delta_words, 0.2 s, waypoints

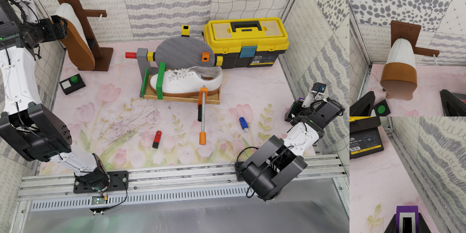R 477 717 440, 28 53 80, 94 1 -34, 24. L -422 475 615, 6 41 91, 99 -15 0, 90. Camera 833, -2 88 48, 100 2 0

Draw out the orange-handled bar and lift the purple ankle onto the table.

R right 2 near 1 cw 1 close 24 L left 4 up 8 away 11 tipaway 3 cw 2 tipleft 2 open 1
